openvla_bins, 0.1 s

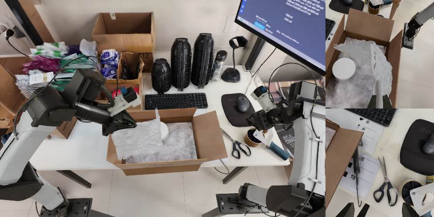R 361 36 733, -28 9 95, 89 -36 30, 56. L -95 49 587, 74 32 59, 25 69 -68, 8. Camera 911, -1 -55 -83

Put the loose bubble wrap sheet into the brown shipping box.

127 129 130 129 123 123 130 134 132 133 126 129 132 0
